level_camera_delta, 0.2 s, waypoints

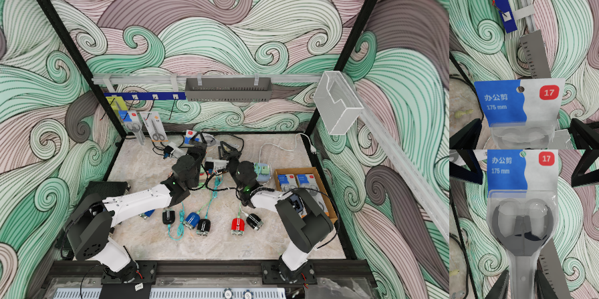R -19 613 528, -47 -16 87, 28 -96 -2, 29. L -119 578 520, 2 -2 100, 32 -95 -2, 95. Camera 883, -1 77 64, 100 1 0

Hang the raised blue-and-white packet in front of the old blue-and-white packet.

R501499499499501501494 L500500499500501500501
